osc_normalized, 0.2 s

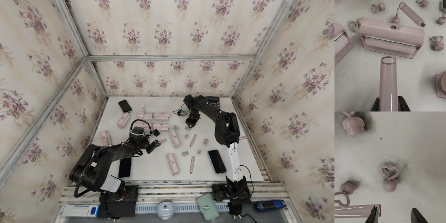R 408 -135 64, 0 -3 -100, 84 -55 1, 39. L 271 97 66, 34 -73 -59, -89 -46 6, 20. Camera -133 56 875, 63 -2 -77, -2 -100 1

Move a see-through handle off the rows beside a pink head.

[-0.003, -0.003, 0.000, 0.000, 0.000, 0.000, 0.16, -0.031, -0.017, -0.045, -0.003, -0.013, 0.015, 0.68]
